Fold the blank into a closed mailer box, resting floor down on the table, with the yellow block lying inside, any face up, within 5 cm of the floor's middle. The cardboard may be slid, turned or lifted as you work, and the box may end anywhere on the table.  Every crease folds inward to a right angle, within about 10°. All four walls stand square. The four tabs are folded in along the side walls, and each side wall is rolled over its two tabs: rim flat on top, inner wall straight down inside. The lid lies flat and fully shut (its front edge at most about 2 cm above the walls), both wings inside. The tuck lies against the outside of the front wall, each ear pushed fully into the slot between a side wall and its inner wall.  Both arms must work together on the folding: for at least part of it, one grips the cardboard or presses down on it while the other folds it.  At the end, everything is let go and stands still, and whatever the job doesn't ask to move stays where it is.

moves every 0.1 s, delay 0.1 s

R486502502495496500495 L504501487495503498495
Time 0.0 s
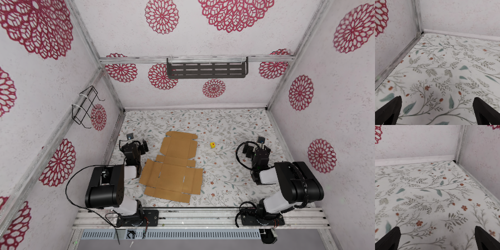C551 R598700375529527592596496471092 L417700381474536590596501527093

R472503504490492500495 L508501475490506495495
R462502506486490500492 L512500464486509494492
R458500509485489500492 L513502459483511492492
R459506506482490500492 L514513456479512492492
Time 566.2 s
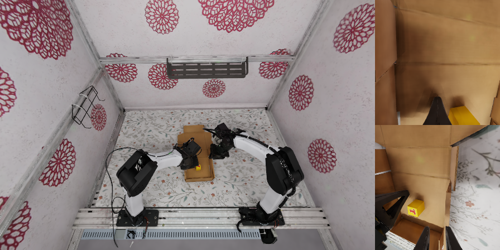C551 R530704354462593502593537505021 L504722352525593526596472510000

R509501499499499494500 L498511496
R508502500499499496500 L498510496
R506501501500499497500 L497510496
R504500503 L497510496
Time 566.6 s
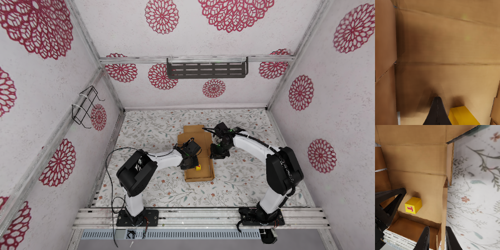C551 R531703353466594500594534505021 L504722352525593526596472510000

R504500503 L497511496
R504499503 L497511496
R504499503 L498511496
R504499503 L498510496
R504499503 L498510496
R504499504 L498510496
R503499504 L498510496
R502499503 L497510496
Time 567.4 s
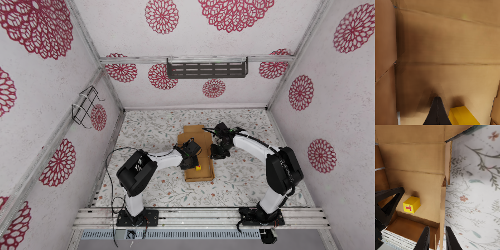C551 R532703353467595500594533506021 L504722352525593526596472510000

R501500502 L497510496
R501500502 L498511496
R501500502 L497510496
R501499503 L497510496
R501500502 L497511496
R501500502 L497511496
R501499502 L498511496
R501499502 L497510496
L497510496
L498510496
R500503503500500495500 L497510496
R499509504501500486500 L497510496
R499511505502500482500 L497511496
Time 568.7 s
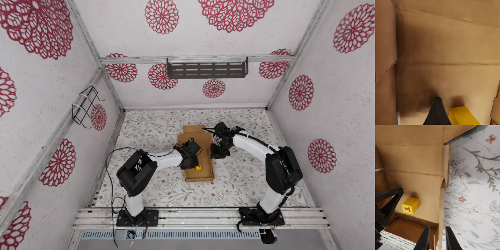C551 R532703354470595501595530507021 L504722352525593526596472510000

R500509501501501486500 L498510496
R505505499501503491500 L498510496
R507501500500504496500 L498510496
R506500501500503497500 L497510496
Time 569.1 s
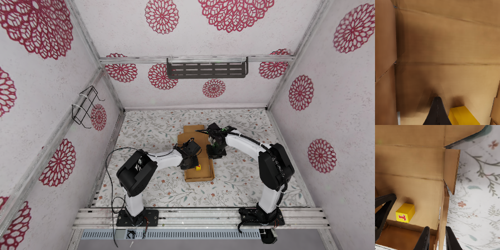C551 R530706354481598501598518510021 L504722352525593526596472510000

R504500500 L498510496
R503500501 L497510496
R502500501 L497511496
L497510496
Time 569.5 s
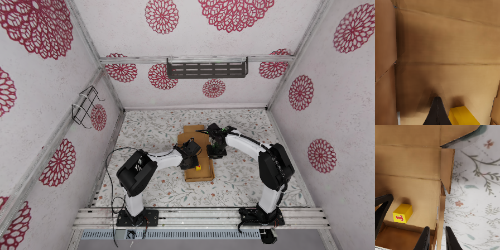C551 R531706354483599501598517509021 L504722352525593526596472510000

L498510496
L498510496
L497510496
L497510496
L497511496
L497511496
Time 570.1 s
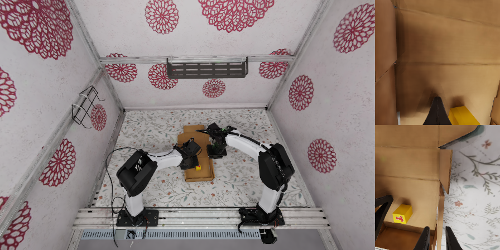C551 R531706354483599502598517508021 L504722352525593526596472510000

R500502500 L498510496
R499505500 L498510496
R499507500 L497511496
R499509499 L497511496
R499509499 L498510496
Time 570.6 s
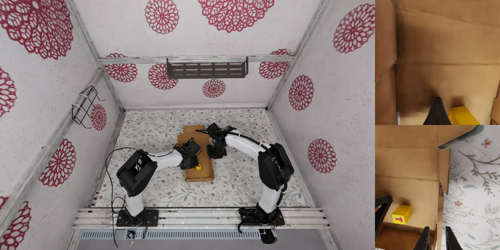C551 R531707354484599501598516507021 L504722352525593526596472510000

R499509499 L497510496
R499508498 L497510496
R500509497 L497510496
R500509496 L497510496
